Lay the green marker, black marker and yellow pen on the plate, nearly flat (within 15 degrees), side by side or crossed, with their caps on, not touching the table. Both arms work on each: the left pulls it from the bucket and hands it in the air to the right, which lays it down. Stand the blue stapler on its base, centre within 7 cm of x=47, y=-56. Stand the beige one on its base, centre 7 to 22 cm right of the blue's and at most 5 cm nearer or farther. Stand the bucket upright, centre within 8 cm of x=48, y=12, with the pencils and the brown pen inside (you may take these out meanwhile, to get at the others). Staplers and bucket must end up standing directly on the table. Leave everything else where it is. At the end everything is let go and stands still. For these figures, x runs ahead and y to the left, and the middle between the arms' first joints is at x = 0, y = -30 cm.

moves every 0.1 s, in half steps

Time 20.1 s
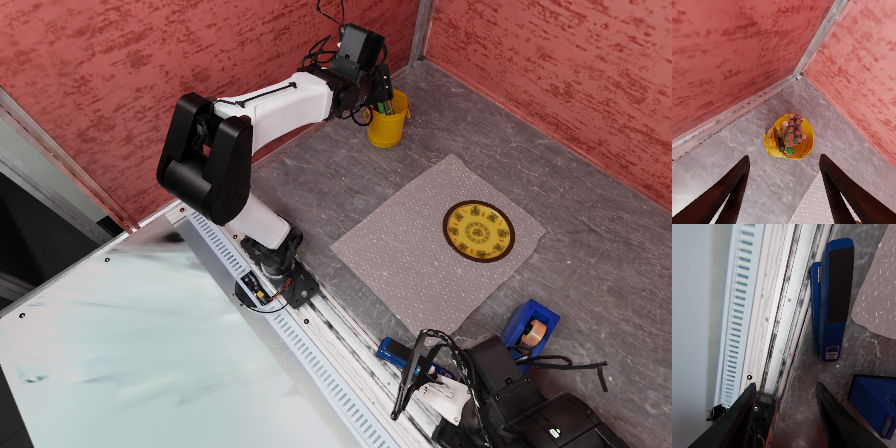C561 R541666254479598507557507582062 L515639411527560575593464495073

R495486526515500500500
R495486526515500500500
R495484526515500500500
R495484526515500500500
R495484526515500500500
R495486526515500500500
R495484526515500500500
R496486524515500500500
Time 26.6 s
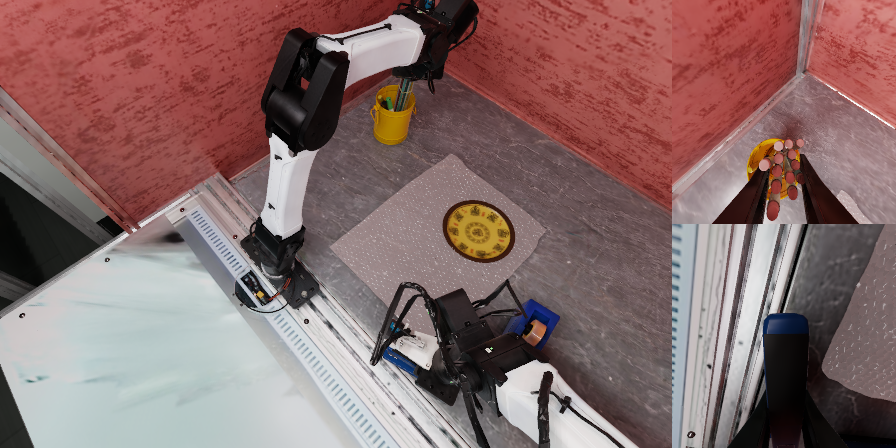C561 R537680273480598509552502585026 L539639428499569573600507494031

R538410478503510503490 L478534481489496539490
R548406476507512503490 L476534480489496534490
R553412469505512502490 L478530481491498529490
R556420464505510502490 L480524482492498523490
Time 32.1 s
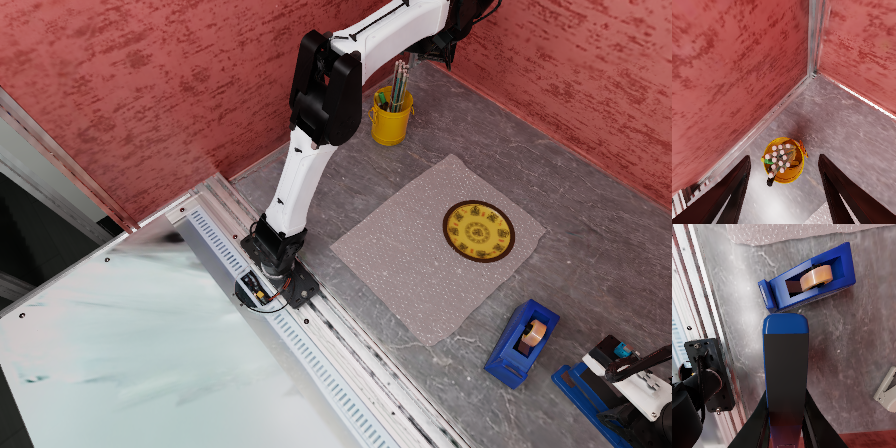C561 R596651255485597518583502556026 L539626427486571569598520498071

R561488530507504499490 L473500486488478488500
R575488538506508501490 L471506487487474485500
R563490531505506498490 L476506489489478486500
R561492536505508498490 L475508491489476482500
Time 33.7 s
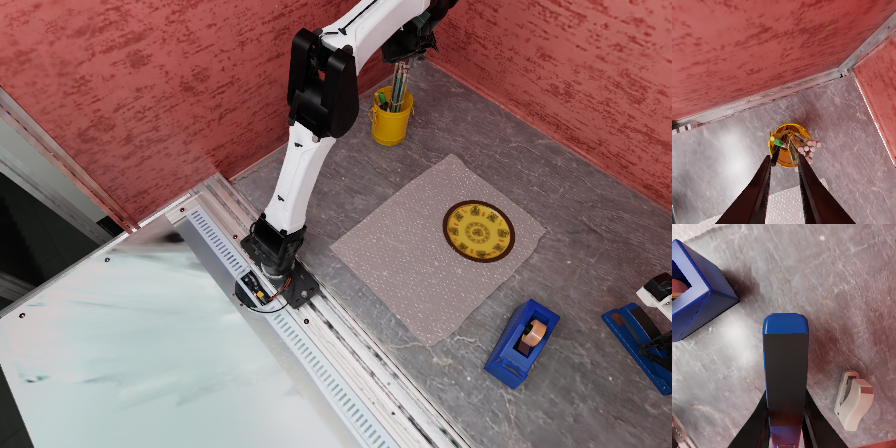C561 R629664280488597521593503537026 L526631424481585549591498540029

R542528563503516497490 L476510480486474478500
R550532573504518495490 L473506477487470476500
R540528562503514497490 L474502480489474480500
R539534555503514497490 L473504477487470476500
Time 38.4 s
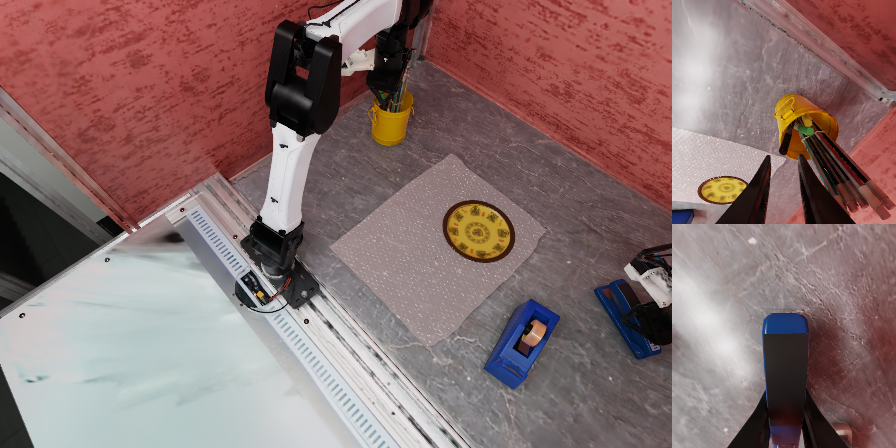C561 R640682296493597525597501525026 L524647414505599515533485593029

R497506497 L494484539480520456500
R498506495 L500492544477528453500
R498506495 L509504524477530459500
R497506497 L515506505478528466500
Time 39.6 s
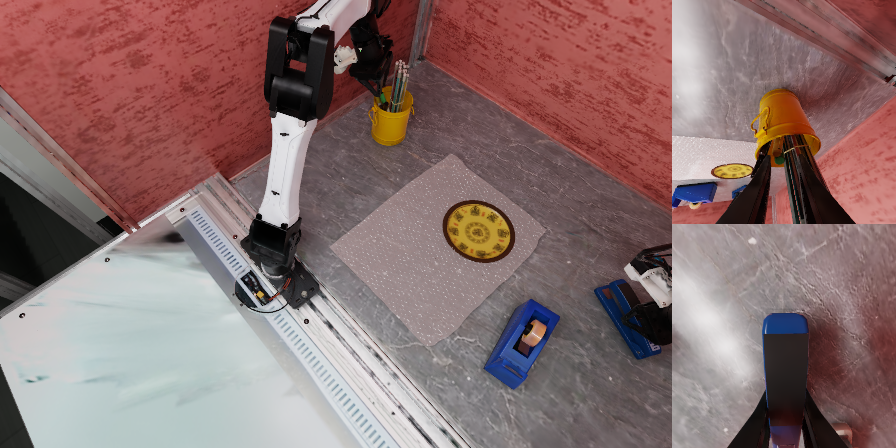C561 R640682296493597525597501525026 L523653424529596502543486589029

R497506497 L517512488495502491500
R498506495 L518506490497502492500
R498506495 L518512489495502491500
R497506497 L517512488495500491500
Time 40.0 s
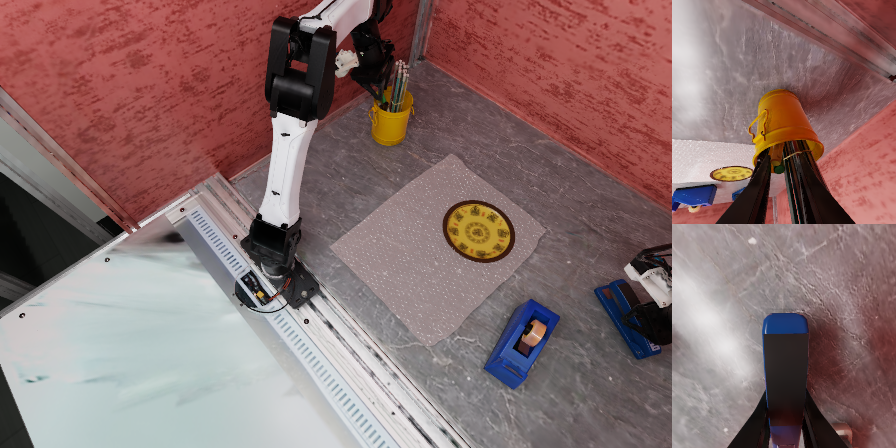C561 R640682296493597525597501525026 L524655424529596502544485589029

R497506497 L517514488495500491500
R497506497 L514508489495500491500
R497506497 L512502488494500493500
R497506497 L508500486494500493500
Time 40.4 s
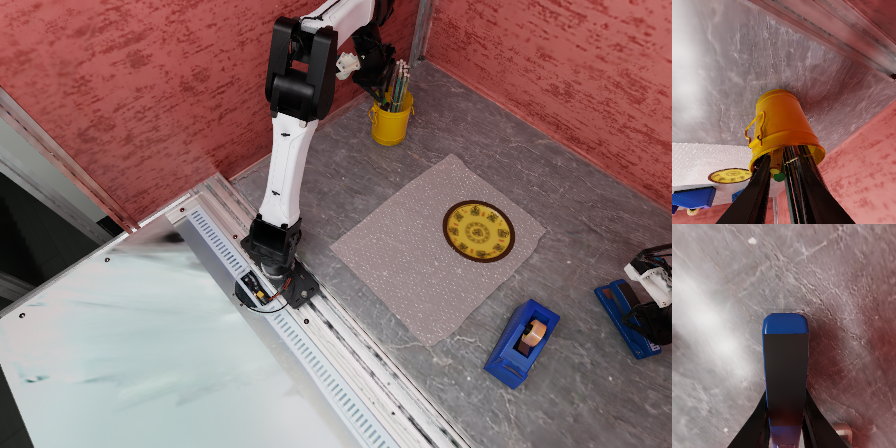C561 R640682296493597525597500525026 L525657424530595502544484588029

R498506495 L507498485494498495500
R497506497 L507498485494498495500
R497506497 L507498485494498495500
R497506497 L508498486494498493500
R498506495 L507498485494498493500
R497506497 L507498485494498493500
R497506497 L507496485494498495500
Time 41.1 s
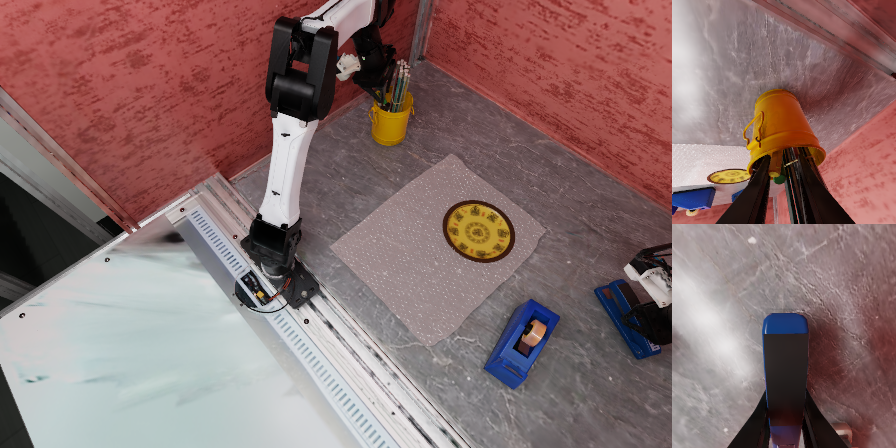C561 R639682296493597525597500525026 L525657424530595503544484588028

R498506495 L505494485492498494500
R497506497 L505494485492498494500
R497506497 L505494485492498494500
R497506497 L505494485494498495500
R498506495 L505494485494498495500
R498506495 L502494486494498495500
R497506497 L505494485494498495500
R497506497 L504494486494498495500
R497506497 L504494486494498495500
R497506497 L504494486494500495500
R498506495 L504494486494500495500
R497506497 L504494486495500496500
R497506497 L503494488495500496500
R497506497 L503494488495500496500
R497506497 L503494488495500496500
R497506497 L503494488495500496500
R497506497 L503494488495500496500
R497504497 L503494488
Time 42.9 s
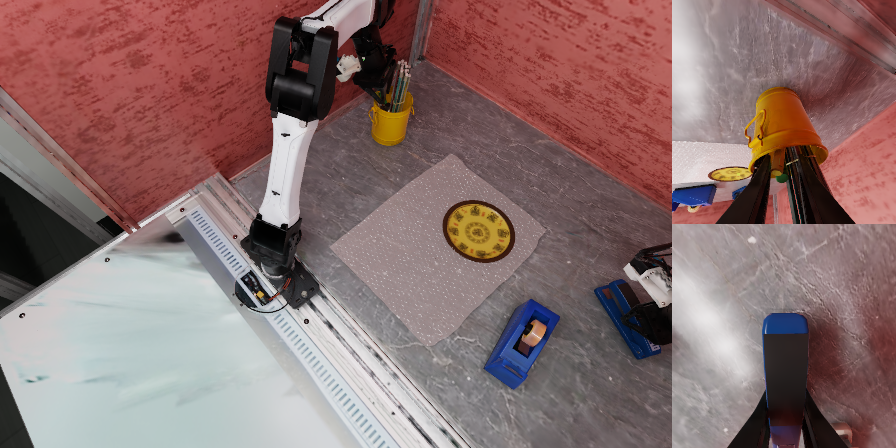C561 R639682296494597524597500525026 L526657423531595501544485589028

R497506497 L501494492
R497506497 L501496494
R499504497 L500496496
R497504497 L500496496
R497504497 L500496496
R499504497 L502494495
R499504497 L508492493
R499504497 L508492493
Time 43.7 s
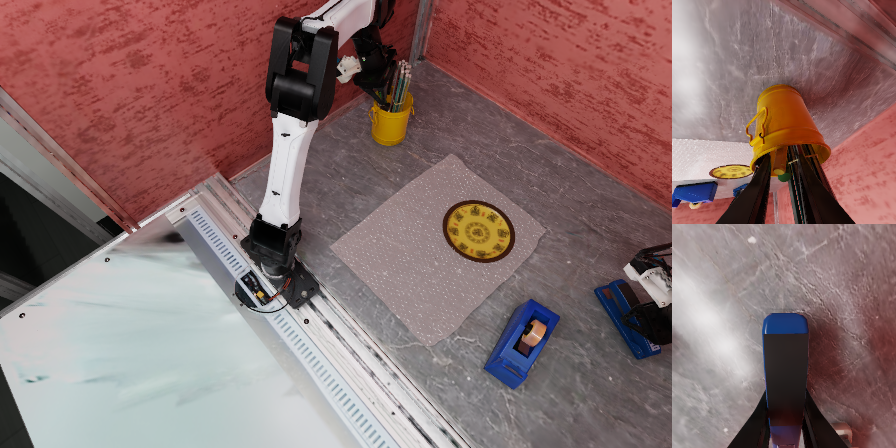C561 R639682296494597524597500525026 L526657423532595500544485589028

R499506497 L508492493
R499504497 L504492495
R499504497 L502492496
R499504497 L501492498
R499504497 L501492498
R499504497 L501492498
R499504497 L501492498
R499504497 L501492498
R499504497 L501492498
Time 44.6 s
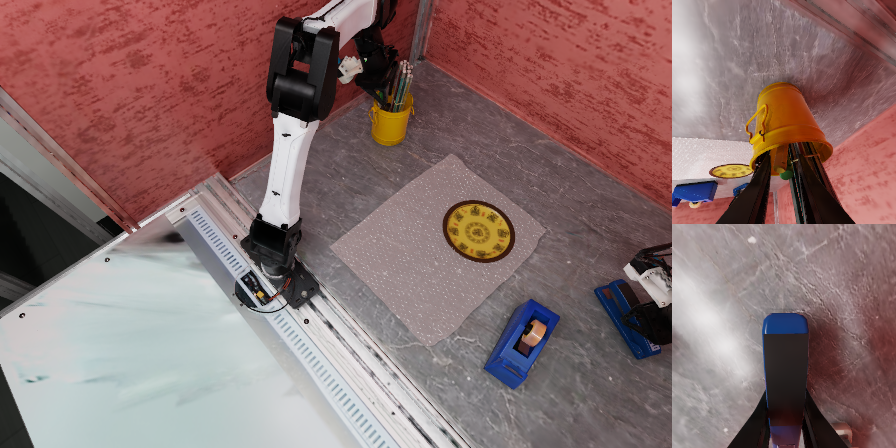C561 R639682296494597524597500525026 L527657422532595499544486589028

R499504497 L501492498
R499504497 L501492498
R499504497 L501492498
R499504497 L501492498
R499504497 L501494498
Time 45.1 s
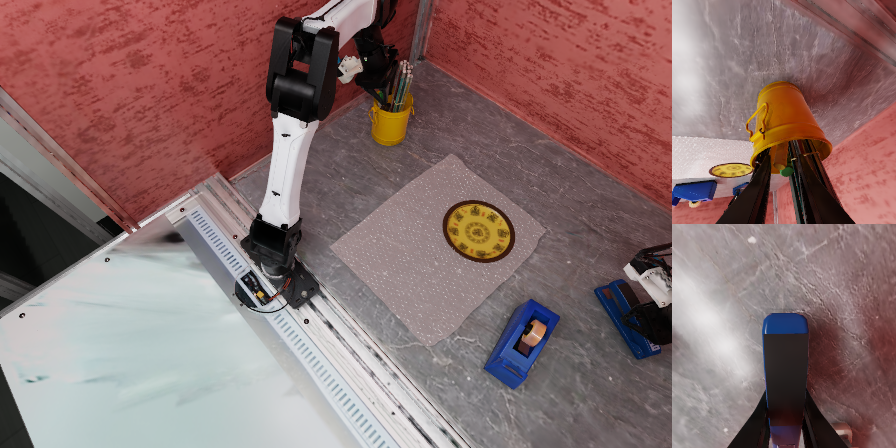C561 R639682296494597524597500525026 L527657422532595500543485589028

R499504497
R499504497
R499504497
R499504497
R499504497
R499504497
R499504497
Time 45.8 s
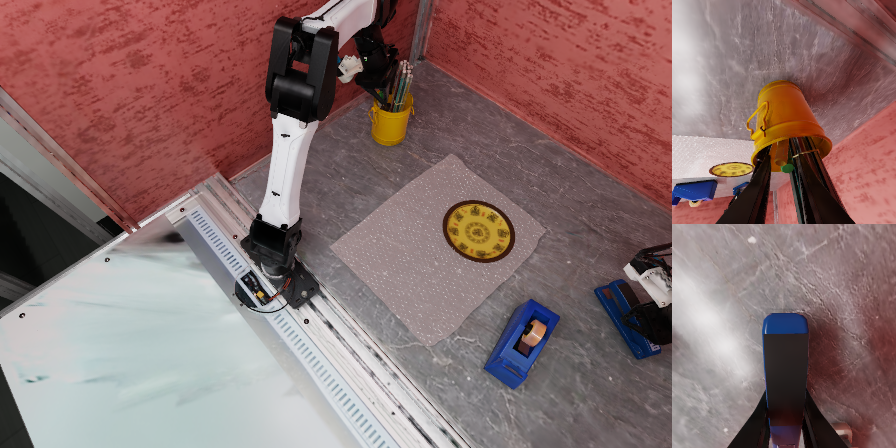C561 R639682296494597524597500525026 L527656422532595500543485589028

R499504497499502502533 L499500502500500500471
R499502497499502502533 L499500502500500500471
R500500500499500502527 L499500502500500500489
R504488506 L498500504502500501489
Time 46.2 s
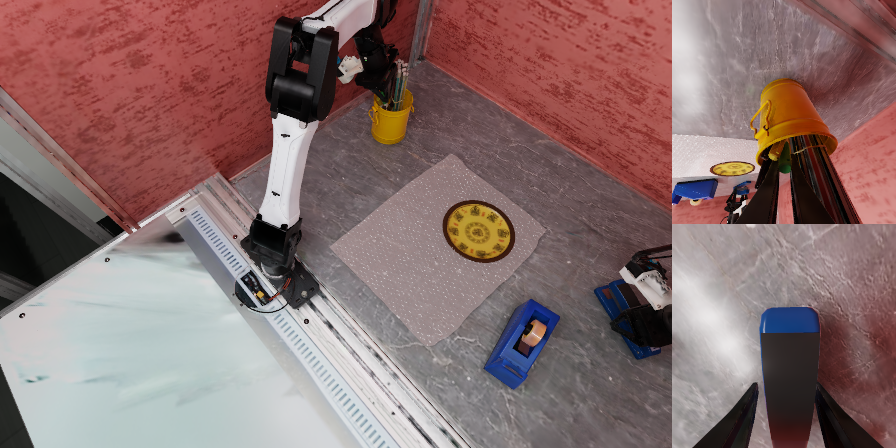C561 R639684295492597522597502524057 L527656421533595499543486589011

R506434507 L487472505504500502489
R506384507505498498500 L476444505508500501490
R486356520512492499482 L462406502518500504490
R465344530517488501482 L448378499529500504490
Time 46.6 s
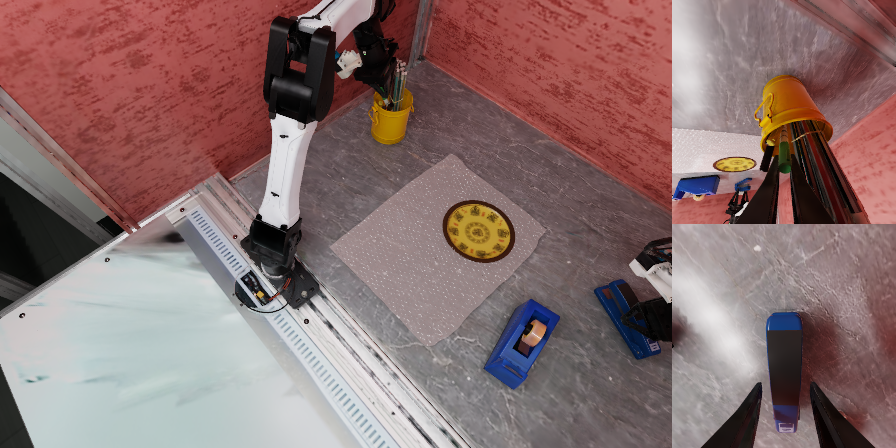C561 R639676296491597521597504524045 L526650420533594501543484589011

R432366533519482506490 L444380492535500505490
R416384541525478509500 L445396486536500507490
R411400546526476510500 L448422483535500509490
R435416537525480507500 L460460491524500511490
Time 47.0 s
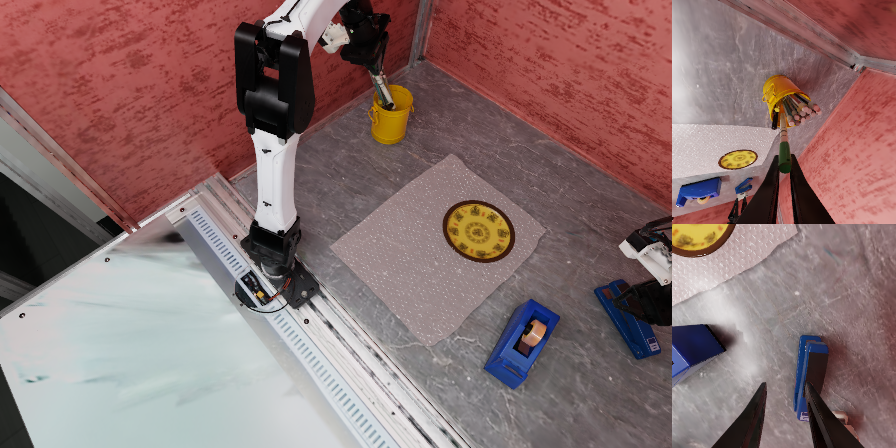C561 R627666302484596525594507533040 L518631415533593517543469585011

R435420537526480510500 L466470493526500511490
R433420538526480510500 L471466491530502511490
R423414544531478509500 L469458482537502510490
R432414539530480507500 L474454489535502509490
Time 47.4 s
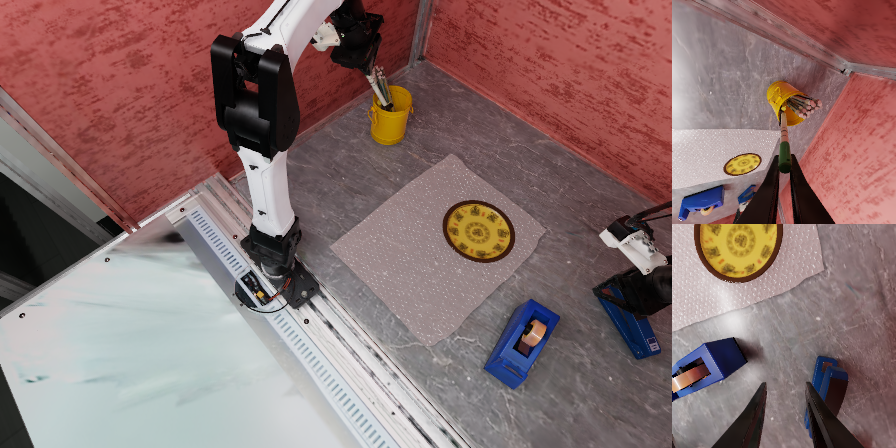C561 R617663307476593528590511542040 L514626409530591527543462582011

R430410539530480507500 L480458495533500508490
R428414538529480509500 L485468504530500507490
R419414543530478511500 L484478502527500508490
R433418538528480510500 L488480508523500508490
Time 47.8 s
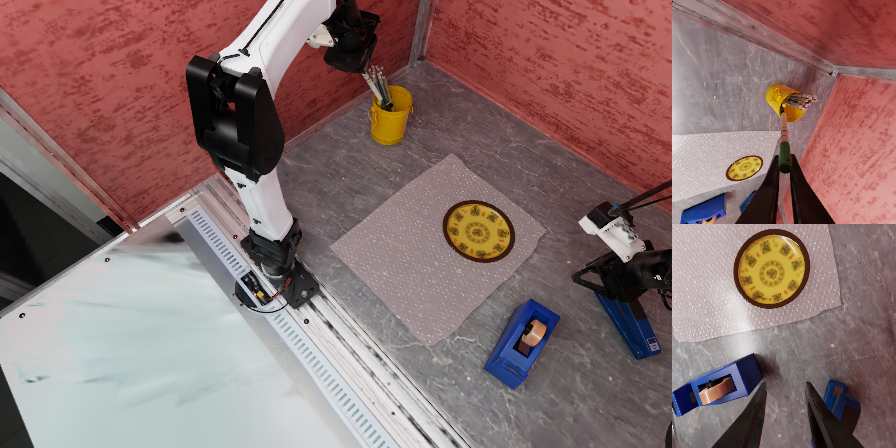C561 R606659312468590531585513551040 L511622404528589537544454577011

R432410539531480509500 L493482516521500507490
R433404542533480510500 L497488525515500505490
R426396548537478510500 L499496526511500505490
R433400542535480509500 L500498524511500505490
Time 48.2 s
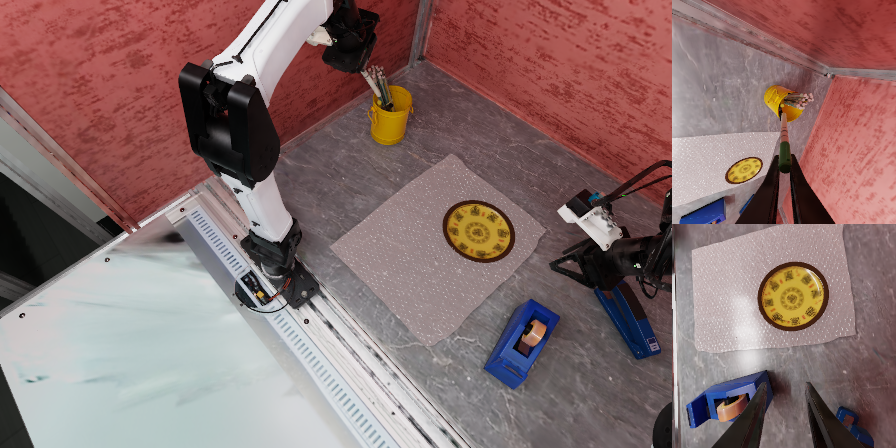C561 R596656317460586533580515559040 L510620404528587540544452575011

R431402541535480509500 L502478521506504501490
R432398544535480509500 L506460516503508497490
R422392551539478511500 L509442513500512491490
R434400545535480509500 L510456511497512492490
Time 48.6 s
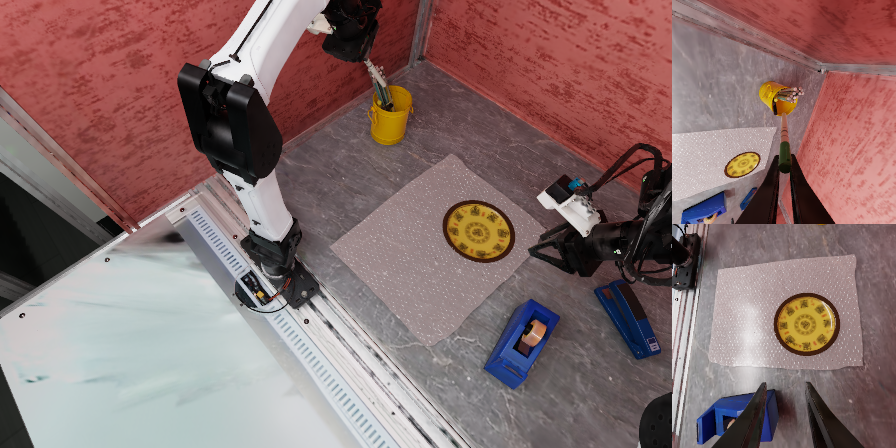C561 R585650322453581535573514567040 L512613404532586541545449573011

R434406540534480513500 L512472497488514492490
R433408542533482515500 L519480482483518490490
R424408547533480515500 L524472476482522487490
R433420538528482515500 L520476480485518489490
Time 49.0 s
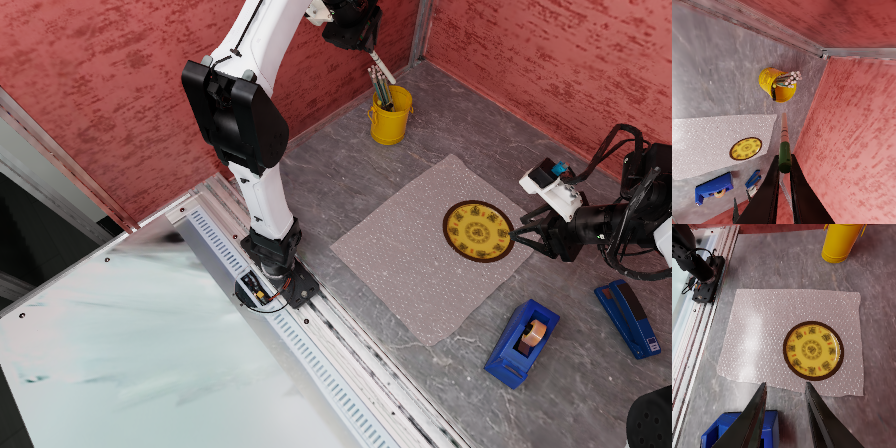C561 R575643327446576537566511574040 L514607400540586532547451573011

R432426539528480515500 L526496468483520488490
R433430542526480516500 L532518453480520486490
R425428550528480517500 L542528442479522484490
R434432540526482516500 L535520452485518484490
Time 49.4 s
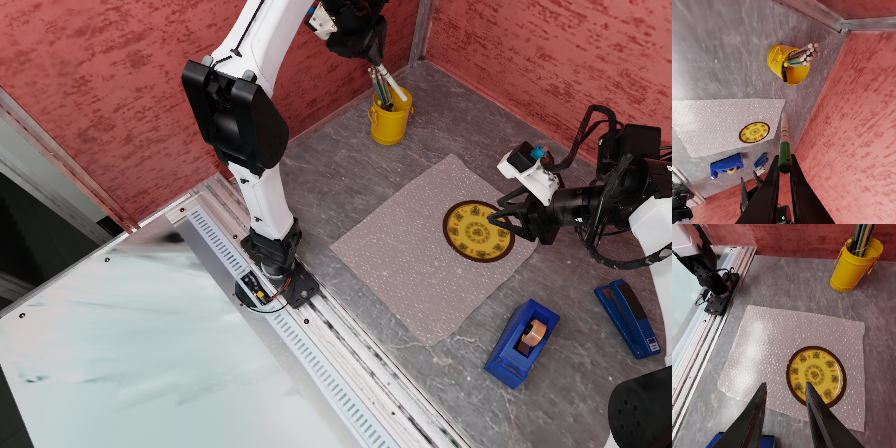C561 R564639333439571536558508581040 L517610392547587518550457575011

R434430534525482518500 L539510447489518482490
R437426537527482519500 L543510445490518478490
R430424543529480519500 L548516436487520476490
R439432534524482515500 L543510458489514480490
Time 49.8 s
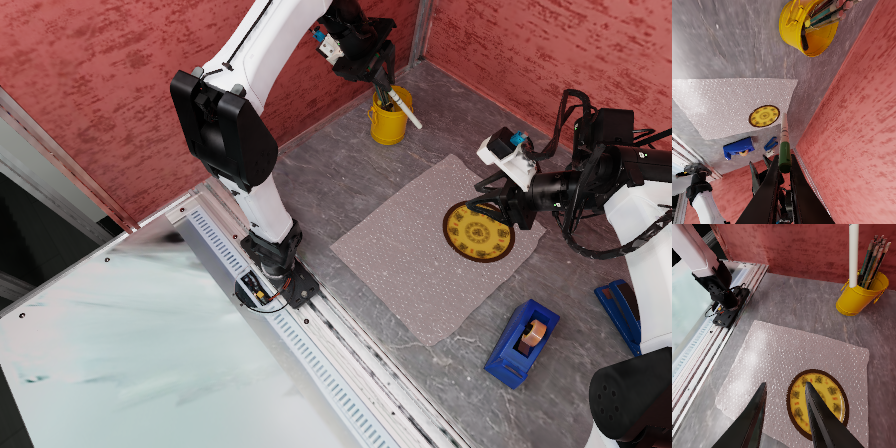C561 R555635338432565535551506586040 L522613380554584505554460574011

R461440520520488514500 L540506459490514478490
R484448510515494511500 L539510452488514477490
R496452505514496508500 L539516434484516477490
R498452505514498508500 L534504449488512479490
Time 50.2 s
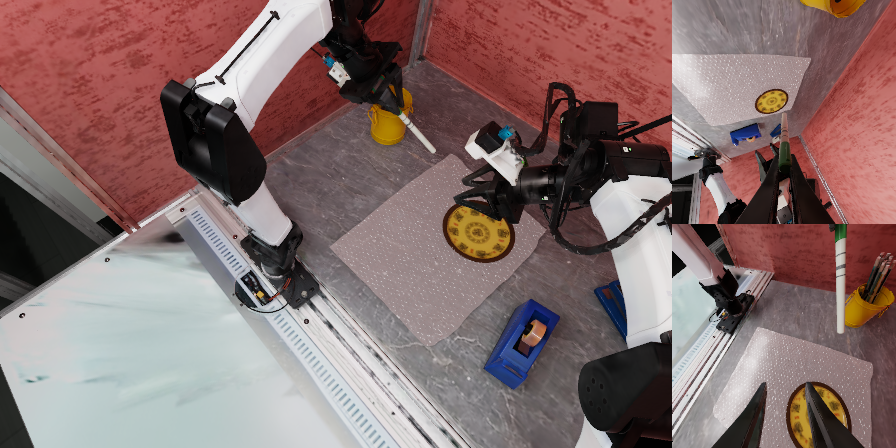C561 R551634339430563534548505588040 L525617369560580494557463573011

R498454504514498508500 L533504451488512479490
R498454504515498507500 L534508449486512478490
R498454504515498507500 L533514442483514479490
R498456504513498506500 L531508450485512480490
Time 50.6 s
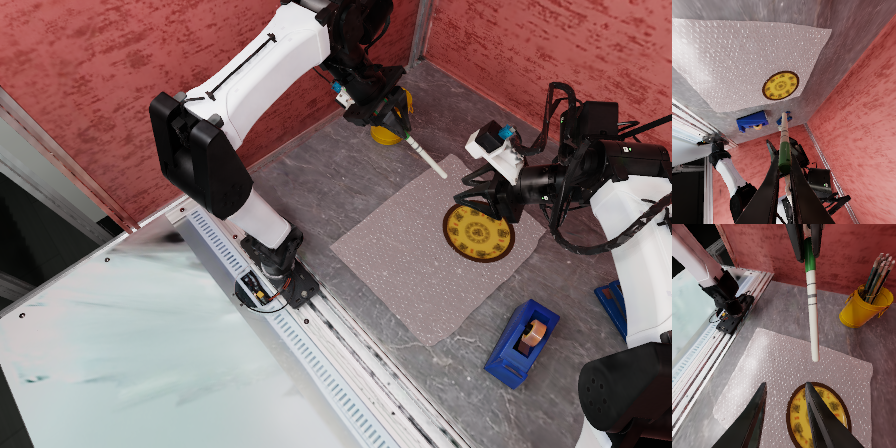C561 R551634339430562535548506588040 L528620359564575483559466573011

R498456504513498506500 L527504464487510481490
R499456502513498506500 L525506474489508482490
R501456503513498506500 L522508479490508484490
R501456503513498506500 L522506486493506486490
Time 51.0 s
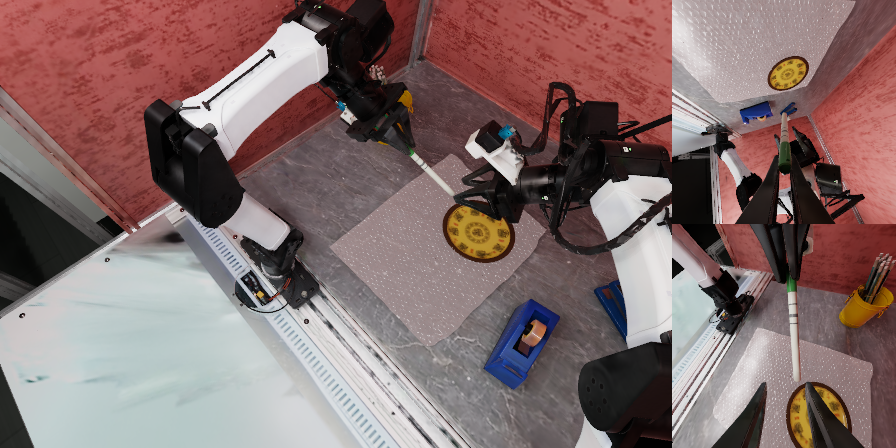C561 R551634339430562535548506587040 L529623353567570475561468573011

R501456503513498506500 L520502489495506487490
R499456502513498506500 L519502491497504488490
R499456502513498506500 L517502492497504488490
R498456504513498506500 L517502492496506489490
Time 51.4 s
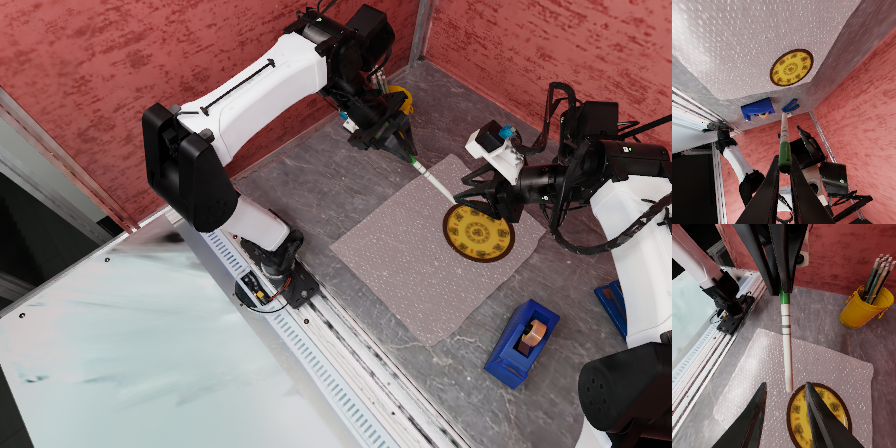C561 R551634339429562534548506588040 L530624350569567472561468572011

R501458503513498506500 L516502494496504489490
R501458503513498506500 L516500498496504489490
R501458503514498504500 L515498500497502492490
R501460503514498504500 L514492504499502493490
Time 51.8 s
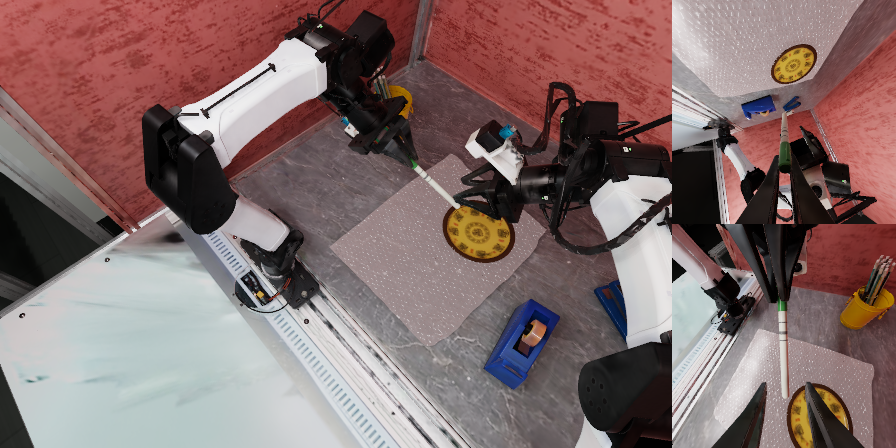C561 R550634339429561534548506588040 L530625349569566470561468572011

R503460503514498504500 L513492506501502494490
R503460503514498504500 L513494506501502494490
R503460503514498504500 L513494506501502494490
R501460503512498503500 L511494505501502494490
R503460503512498503500 L511494505501502494490
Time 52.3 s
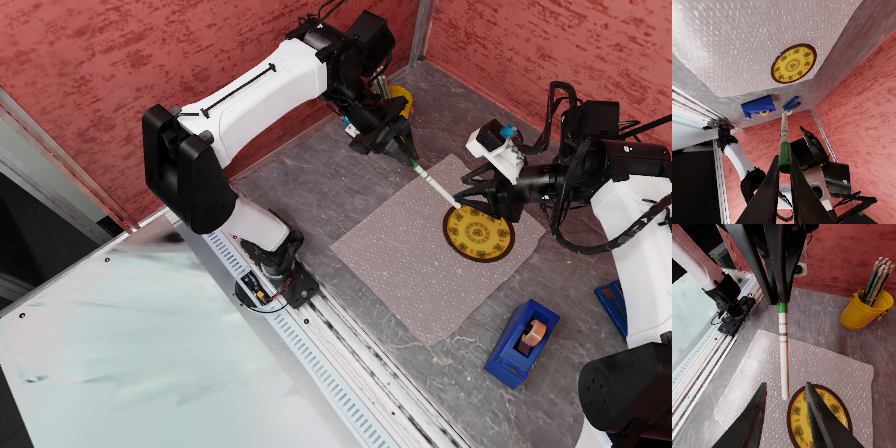C561 R550633340429561535547505588040 L531625349569565470561468572011

R503464503512498503500 L511494505501502494490
R502472501510498502500 L511494505501502494490
R503476499507498503500 L511494505501502494490
R503478499507498503500 L511494505501502494490
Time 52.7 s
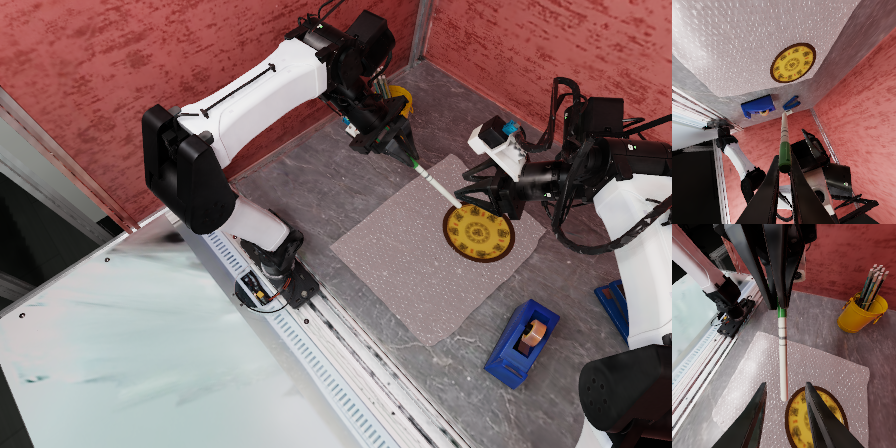C561 R550631340428560536547504588040 L531625349570565470561467572011

R503476499508498501500 L511496505
R503478499506500501500 L506498505
R501478498506500501500 L505500504
R501478498506498501500 L503500503
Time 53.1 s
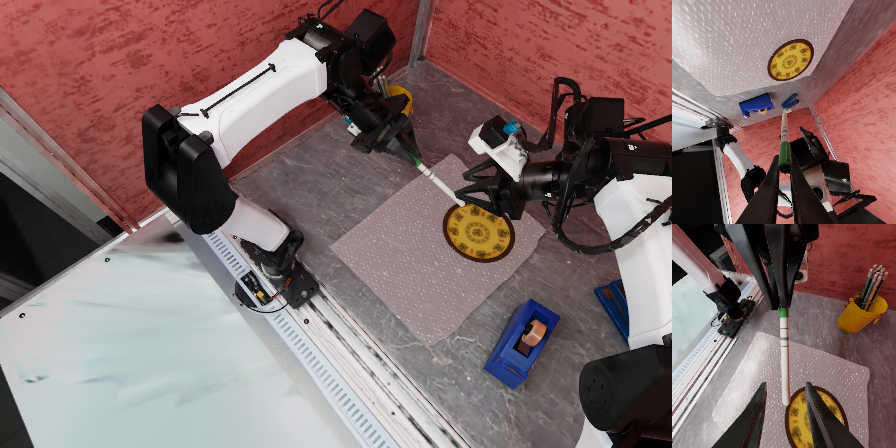C561 R551631340428560536547504588040 L532624349571564470561466572011

R503478499506498501500 L503502503
R501478498506498501500 L503502503
R502478501506500501500 L503502503
R502480501506500501500 L503502503
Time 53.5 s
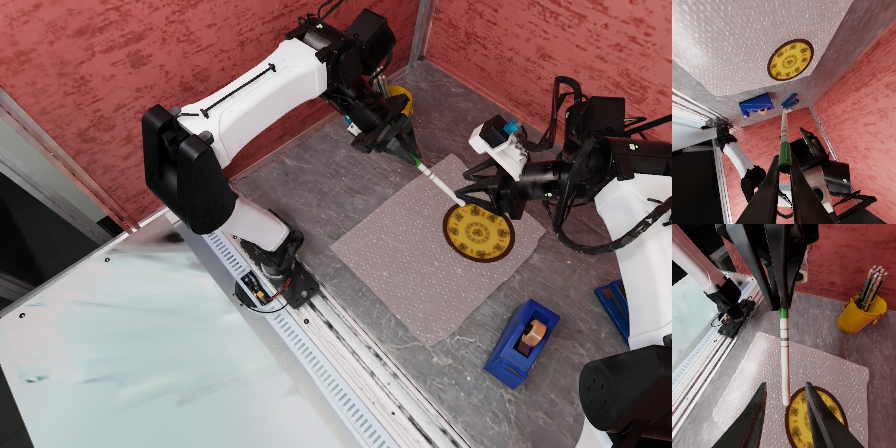C561 R550631340428560536547504588040 L532624349571564470561466572011

R502482501506498501500 L503502503
R502482501506498501500 L503502503
R502480501506498501500 L503502503
R502482501506500501500
R503482499506500501500
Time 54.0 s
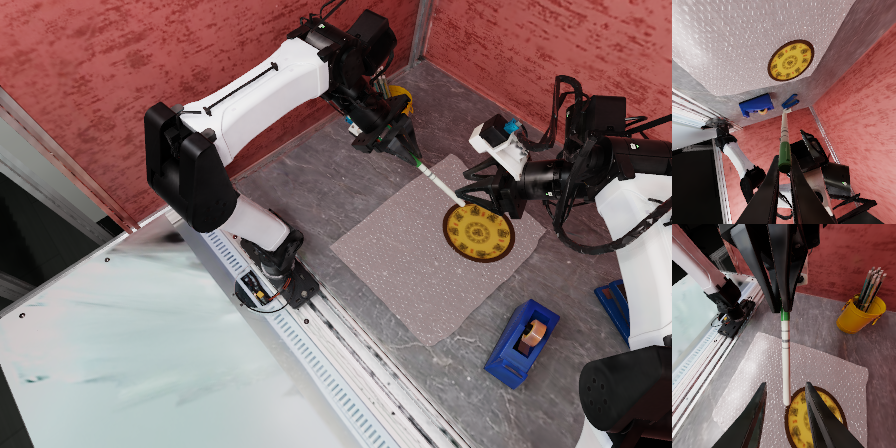C561 R550630340428560536547504588040 L532625349571564470561466572011

R503484499506500501500
R501484498506498501500
R483496508
R466508517504500502500 L500500500
R468510516
